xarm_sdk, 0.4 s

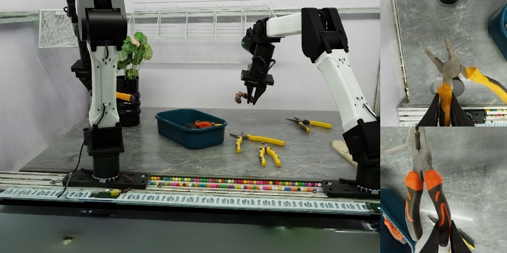R 445 -62 109, 21 18 -96, 8 -98 -17, 15. L 234 396 168, 24 1 -97, -1 -100 -1, 18. Camera -854 29 394, 96 8 -28, 9 -100 0
right.set_servo_cartesian([445.1, -61.7, 109.4, -170.2, -12.8, 2.2])
right.set_gripper_position(136)
left.set_servo_cartesian([233.8, 396.0, 167.8, -179.3, -13.7, -0.6])
left.set_gripper_position(161)

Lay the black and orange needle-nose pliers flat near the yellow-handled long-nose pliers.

right.set_servo_cartesian([483.5, -108.5, 103.4, -165.6, -10.5, -3.2])
right.set_gripper_position(0)
left.set_servo_cartesian([233.8, 396.1, 167.7, -179.4, -13.8, -0.6])
left.set_gripper_position(0)
